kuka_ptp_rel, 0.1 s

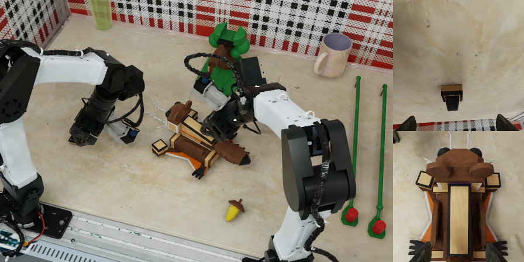R joints 29 88 61 -31 -25 -35, 295 -62 127, 21 60 -77, 94 -33 0, 54. L joints -28 98 63 -70 -22 60, 237 254 63, -2 45 -89, -100 1 3, 82. Camera -397 -216 952, 62 17 -77, 27 -96 0

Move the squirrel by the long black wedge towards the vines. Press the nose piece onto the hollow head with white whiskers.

R: PTP_REL {A1 0.00, A2 0.07, A3 0.03, A4 0.04, A5 0.00, A6 0.00}
R: GRIP(53.1)
L: PTP_REL {A1 -0.01, A2 0.05, A3 0.08, A4 -0.10, A5 0.00, A6 -0.04}
L: GRIP(83.0)
